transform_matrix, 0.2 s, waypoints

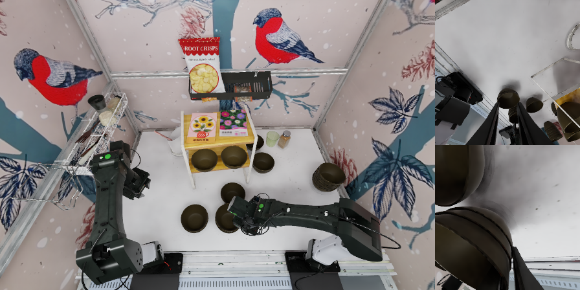R 135 -32 58, 14 24 -96, -47 -84 -28, 13. L 213 345 231, 14 -7 -99, 89 -42 16, 29. Camera -119 51 897, 64 1 -77, -1 -100 -2
right matrix: 0.873 -0.467 0.144 0.135 -0.488 -0.839 0.241 -0.032 0.008 -0.281 -0.960 0.058; gripper: 0.013
left matrix: 0.430 0.892 0.139 0.213 0.903 -0.424 -0.069 0.345 -0.002 0.155 -0.988 0.231; gripper: 0.029

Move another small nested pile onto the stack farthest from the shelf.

right matrix: 0.926 -0.364 0.099 0.123 -0.377 -0.892 0.249 -0.050 -0.002 -0.268 -0.963 0.100; gripper: 0.000
left matrix: 0.430 0.892 0.138 0.213 0.903 -0.424 -0.070 0.345 -0.004 0.155 -0.988 0.231
